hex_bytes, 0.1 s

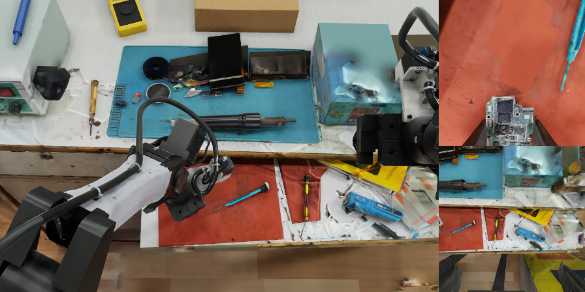R 251 522 271, 0 89 46, 100 -1 1, 92. L -54 820 283, 16 98 11, 50 2 -87, 43. Camera 837, 1 89 45, 100 -1 0

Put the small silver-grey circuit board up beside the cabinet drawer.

80080080080080080000080480C7A47F37EF7FEFFF
